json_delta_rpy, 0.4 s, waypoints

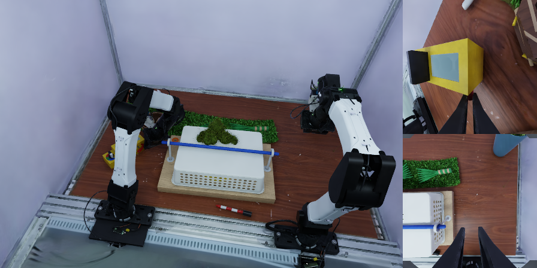R 292 -294 225, 43 0 -90, 0 -100 0, 26. L 290 309 39, -11 54 -83, 69 -56 -46, 11. Camera -440 -13 882, 70 9 -71, 15 -99 1

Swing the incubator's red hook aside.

{"right": {"position": {"x": 0.1, "y": 0.0, "z": 0.1}, "rotation": {"roll": 0.0, "pitch": 0.0, "yaw": -0.1}}, "left": {"position": {"x": -2.9, "y": 0.7, "z": 1.0}, "rotation": {"roll": 0.2, "pitch": 0.9, "yaw": 0.1}, "grip": 0.08}}
